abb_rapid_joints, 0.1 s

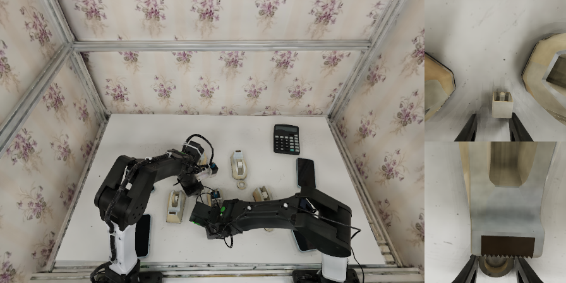R joints 68 111 67 -37 15 57, 175 21 15, 30 4 -95, 17 -98 2, 42. L joints -28 111 68 -37 8 34, 326 110 14, 10 -19 -98, -89 -46 0, 36. Camera -135 59 870, 64 -2 -77, -1 -100 1
T_ROB_R: MoveAbsJ [67.9,111.4,66.6,-37.1,15.0,57.3], vmax, fine, tool0;
T_ROB_R: g_MoveTo 41.7;
T_ROB_L: MoveAbsJ [-27.6,111.0,68.1,-36.7,7.6,34.5], vmax, fine, tool0;
T_ROB_L: g_MoveTo 36.5;

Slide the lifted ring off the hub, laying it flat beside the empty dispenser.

T_ROB_R: MoveAbsJ [67.9,111.9,65.8,-35.4,14.9,57.3], vmax, fine, tool0;
T_ROB_R: g_MoveTo 50.1;
T_ROB_L: MoveAbsJ [-29.6,111.9,71.6,-38.9,8.1,33.3], vmax, fine, tool0;
T_ROB_L: g_MoveTo 37.2;
